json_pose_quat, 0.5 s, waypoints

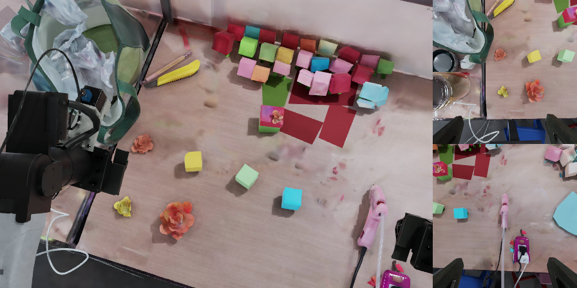R 294 -264 296, 46 4 -89, 3 -100 -3, 92. L 266 275 286, 43 -1 -90, 0 -100 1, 92. Camera 101 20 953, 34 10 -93, 29 -96 0
{"right": {"position": [0.294, -0.264, 0.296], "rotation": [0.018, -0.972, -0.010, -0.236], "gripper": 0.092}, "left": {"position": [0.266, 0.275, 0.286], "rotation": [0.006, 0.975, 0.002, 0.222], "gripper": 0.092}}

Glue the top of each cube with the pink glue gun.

{"right": {"position": [0.346, -0.256, 0.228], "rotation": [0.007, -0.975, 0.004, -0.222], "gripper": 0.084}, "left": {"position": [0.244, 0.273, 0.218], "rotation": [0.001, 0.973, -0.057, 0.225], "gripper": 0.087}}
